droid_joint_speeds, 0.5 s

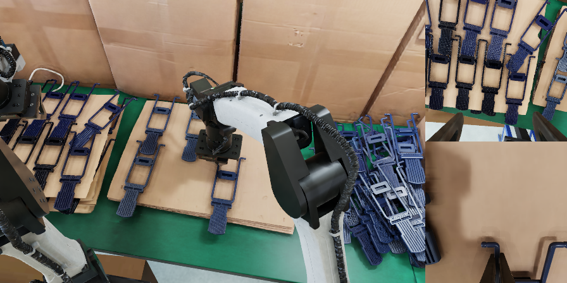R joints 39 123 95 -58 4 40, 340 25 38, 10 -1 -100, -2 -100 1, 4. L joints 41 88 92 -77 9 26, 261 422 230, 32 7 -94, 23 -97 1, 76. Camera -111 -32 728, 59 10 -80, 16 -99 0

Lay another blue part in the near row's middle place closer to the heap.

[0.00, -0.01, 0.00, 0.00, 0.00, 0.00, 1.00, 0.00, 0.00, 0.00, 0.00, 0.00, 0.00, 0.19]
